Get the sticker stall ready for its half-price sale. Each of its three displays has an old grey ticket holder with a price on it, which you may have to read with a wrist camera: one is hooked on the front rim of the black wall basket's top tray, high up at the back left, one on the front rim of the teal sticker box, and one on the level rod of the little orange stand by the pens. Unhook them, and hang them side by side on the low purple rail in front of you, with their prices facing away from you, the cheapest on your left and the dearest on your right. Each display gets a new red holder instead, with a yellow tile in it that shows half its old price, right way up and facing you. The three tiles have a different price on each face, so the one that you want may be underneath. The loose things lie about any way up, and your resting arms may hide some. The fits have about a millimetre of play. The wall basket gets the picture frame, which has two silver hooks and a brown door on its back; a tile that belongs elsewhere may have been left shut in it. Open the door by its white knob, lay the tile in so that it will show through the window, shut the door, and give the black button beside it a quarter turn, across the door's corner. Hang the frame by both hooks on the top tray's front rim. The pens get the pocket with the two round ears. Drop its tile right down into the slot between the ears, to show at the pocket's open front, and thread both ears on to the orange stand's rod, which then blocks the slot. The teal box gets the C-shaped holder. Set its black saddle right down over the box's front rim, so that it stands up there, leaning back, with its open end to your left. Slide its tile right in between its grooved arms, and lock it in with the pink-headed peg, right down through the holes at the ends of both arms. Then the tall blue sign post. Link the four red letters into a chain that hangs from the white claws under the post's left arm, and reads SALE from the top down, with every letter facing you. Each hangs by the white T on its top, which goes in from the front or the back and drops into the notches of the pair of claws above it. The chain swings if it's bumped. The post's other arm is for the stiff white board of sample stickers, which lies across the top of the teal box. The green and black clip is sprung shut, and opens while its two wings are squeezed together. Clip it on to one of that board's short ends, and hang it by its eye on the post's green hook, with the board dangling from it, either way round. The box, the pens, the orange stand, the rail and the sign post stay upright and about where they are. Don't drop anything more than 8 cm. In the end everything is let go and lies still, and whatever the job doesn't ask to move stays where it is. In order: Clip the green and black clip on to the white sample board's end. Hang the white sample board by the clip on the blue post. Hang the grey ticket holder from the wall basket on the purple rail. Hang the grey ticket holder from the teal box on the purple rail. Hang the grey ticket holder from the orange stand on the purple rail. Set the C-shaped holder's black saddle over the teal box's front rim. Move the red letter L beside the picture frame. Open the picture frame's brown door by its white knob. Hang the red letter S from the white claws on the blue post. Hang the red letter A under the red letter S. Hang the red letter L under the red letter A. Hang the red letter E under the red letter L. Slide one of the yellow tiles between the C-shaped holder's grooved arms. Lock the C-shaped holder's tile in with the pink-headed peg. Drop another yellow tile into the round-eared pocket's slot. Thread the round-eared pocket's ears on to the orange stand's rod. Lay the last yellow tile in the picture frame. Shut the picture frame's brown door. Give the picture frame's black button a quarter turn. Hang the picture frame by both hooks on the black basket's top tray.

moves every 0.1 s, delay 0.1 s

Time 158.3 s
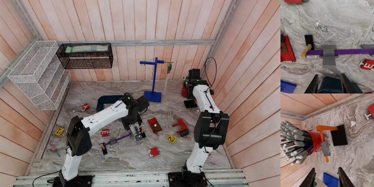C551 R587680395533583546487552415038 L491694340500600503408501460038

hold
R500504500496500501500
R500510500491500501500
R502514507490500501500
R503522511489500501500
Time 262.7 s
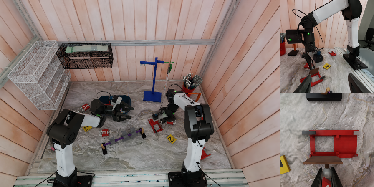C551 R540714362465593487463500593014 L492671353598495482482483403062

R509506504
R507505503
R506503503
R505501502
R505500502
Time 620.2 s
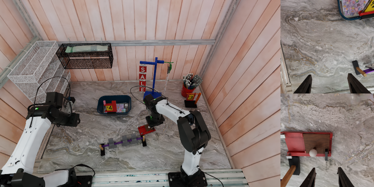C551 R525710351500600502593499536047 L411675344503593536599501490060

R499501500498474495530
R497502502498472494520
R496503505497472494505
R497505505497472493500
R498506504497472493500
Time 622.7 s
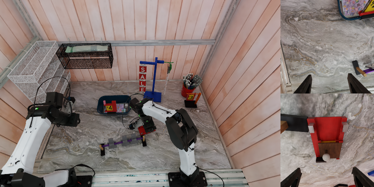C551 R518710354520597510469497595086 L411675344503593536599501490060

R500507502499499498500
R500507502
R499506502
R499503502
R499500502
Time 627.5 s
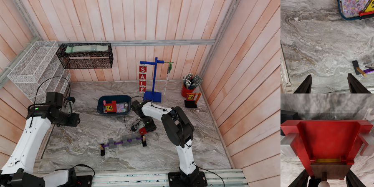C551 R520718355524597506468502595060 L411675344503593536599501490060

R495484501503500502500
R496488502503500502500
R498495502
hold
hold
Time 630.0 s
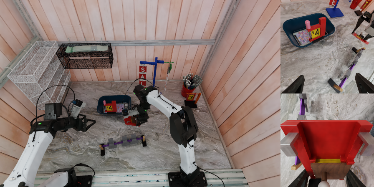C551 R495695352459589479471510595060 L435672345559561552579469446086

R466473494481502529500 L535478502521519479500
R466472495481503529500 L535476501521519479500
R468473496481504528500 L534470503522518478500
R470475496481504527500 L532467505523517477500
R468474498482504527500 L531469505522515478500
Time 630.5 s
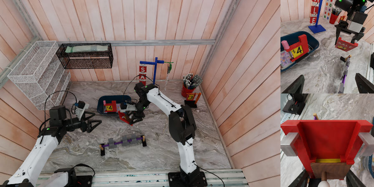C551 R485686350436569466470518594060 L446669346580535549560466427086

R468475500482504527500 L529472504520514479500
R475482501485503522500 L521475501516511485500
R478484501486503520500 L517481500513509488500
R481488501487503518500 L515487499511508491500
R482488501488502517500 L515497498507508492500
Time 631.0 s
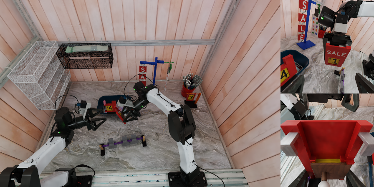C551 R477679350421549462470524592060 L455665348590511542544467416086

R483486501490501516500 L513501498505507493500
R486486501492500514500 L509496497505505495500
R488487498492500513500 L506493496506504497500
R489489496492499513500 L504491496505503498500
R489488494491499513500 L503495496504502499500
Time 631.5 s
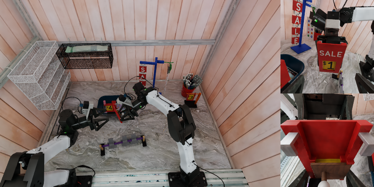C551 R473679350416537461472530591060 L458666349592504538537467413086

R488483494492499514500 L503497496502502499500
R489480494493499515500 L503499496
R491478495496499513500 L502500497
R494476497499498512500 L501501498
R496476498501498511500
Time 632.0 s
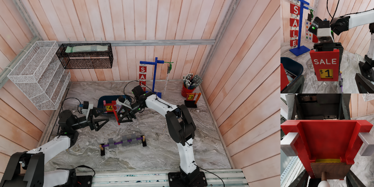C551 R470680349413530461472537589060 L458665348593502537535468412086

R498479497501497510500
R499481496500497509500
R500482496500497509500
R500485496500497507500
R500489497500498505500
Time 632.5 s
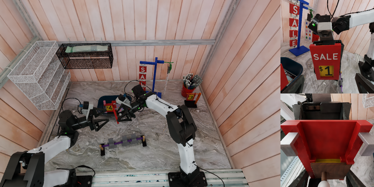C551 R469677349412525460470535589060 L459665348593502536535468412086

R500494499500499503500
hold
hold
R501502500
R501502500
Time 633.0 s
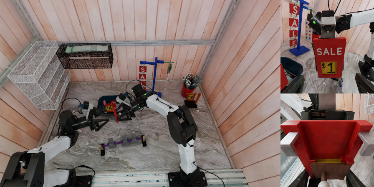C551 R469674348412521459467533588060 L459666348593502536535468412086

R501502501
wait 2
L502501501
L504502502
L510501504
L514500507
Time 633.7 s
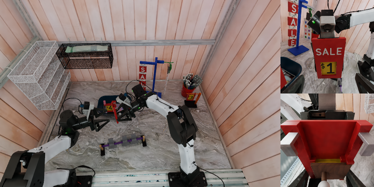C551 R469674348412521458467534588060 L460666347594503535534467412086

L511497507
L510494509502496500500
L508490511504496500500
L509490511504497500500
L506490511504497500500
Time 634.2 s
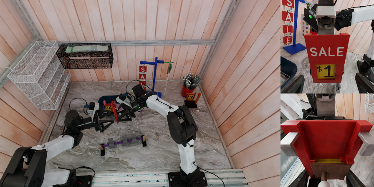C551 R469674348412521458467534588060 L466669347594504533533465412086

L505490511504497500500
L506490511504497499500
L507490511504497499500
L508490511504497499500
L505487510505497499500
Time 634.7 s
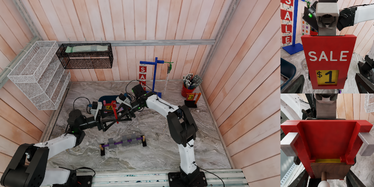C551 R469674348412522458467534588060 L468670349594505535534464413086

L502485510505497499500
L500486509505498499500
L499487508505498499500
L499488507505498499500
L499488507504498499500
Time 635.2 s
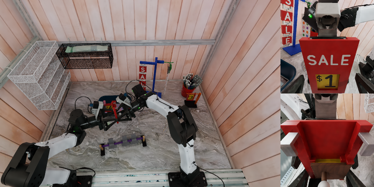C551 R469674348412522459467534588060 L469669350593505535535465413086

L499490506504498499500
L499493504503499499500
L500497502
hold
hold
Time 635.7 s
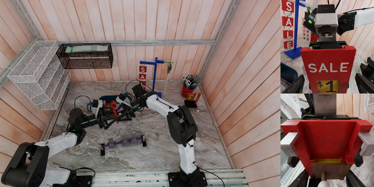C551 R469674348412522459467534588060 L469666351593503536535468412086

hold
hold
L500500500499500500469
L500500500499500500469
L500500500500500500483
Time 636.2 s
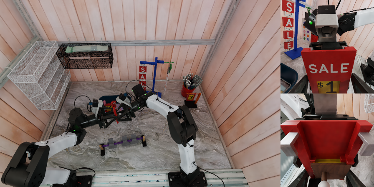C551 R469674348412522459467534588060 L469666351593503536535468412066

L500500499500500501494
L500500499500500501494
L500500499499500500494
L500501499499500500504
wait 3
R500501500500500500516
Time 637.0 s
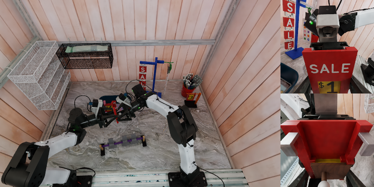C551 R469674348412522459467534588060 L469666351593503537535468412061

R500501500500500500516
R500501500500500500511
L499497499
L499496499
L500496499
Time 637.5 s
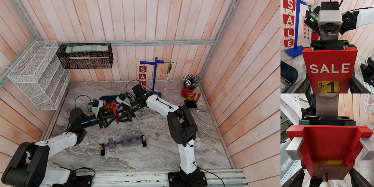C551 R469674348412522459467534588076 L469667351593504537536466413061

R504500502 L500496499
R508499505 L500497500
R516497508 L499498500
R521498509
R523503508497500499500
R516510501494499498500
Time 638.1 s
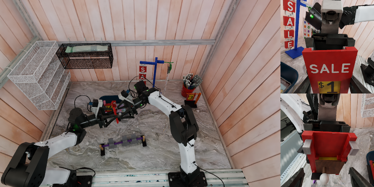C551 R473669352411522461468528590076 L469666351593503537536467412061

R512513498493498498500
R510511498493498498500
R510508500494498499500
R510508500494499499500
R511508501493499499500
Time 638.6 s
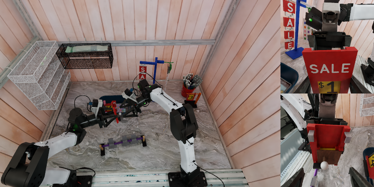C551 R477669353411524461467527590076 L469666351593503537536468412061

R511509501493499499500
R510508501493499500500
R507509498493499500500
R504508497492499500500
R501508497493499500500
